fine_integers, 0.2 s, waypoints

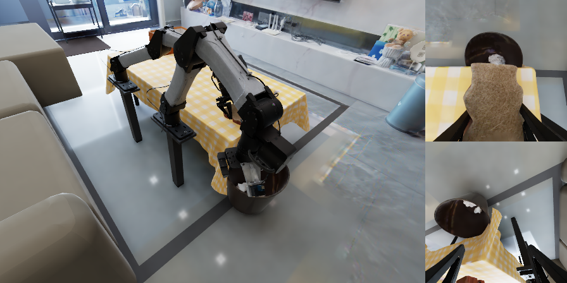R -4 -597 63, 8 13 -99, -87 49 0, 94. L 224 -371 52, -2 -58 -82, -100 -2 3, 62. Camera -350 -814 553, 52 51 -68, 74 -68 5
-382,-59739,6269,-15231,25922,1162,9436,22398,-37110,5160,18846,-18367,5626,6199

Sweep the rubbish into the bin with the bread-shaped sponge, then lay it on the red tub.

-383,-59737,6266,-15232,25922,1165,9457,22629,-37370,7428,18639,-18284,6137,4766
